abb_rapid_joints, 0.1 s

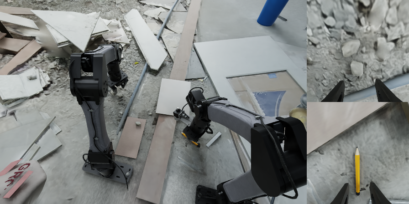R joints 32 89 52 -49 -1 -29, 220 -80 29, 4 7 -100, 87 -48 0, 35. L joints 14 118 91 -61 -1 -47, 384 333 40, 2 3 -100, 87 -49 0, 50. Camera -128 -5 709, 57 16 -80, 27 -96 -1
T_ROB_R: MoveAbsJ [32.1,89.2,52.3,-48.5,-1.5,-29.0], vmax, fine, tool0;
T_ROB_R: g_MoveTo 34.7;
T_ROB_L: MoveAbsJ [14.4,117.7,91.3,-61.2,-0.8,-46.6], vmax, fine, tool0;
T_ROB_L: g_MoveTo 49.6;

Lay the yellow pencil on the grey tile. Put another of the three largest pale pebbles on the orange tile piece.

T_ROB_R: g_MoveTo 34.0;
T_ROB_L: MoveAbsJ [15.0,119.3,91.4,-62.2,1.1,-46.9], vmax, fine, tool0;
T_ROB_L: g_MoveTo 50.7;
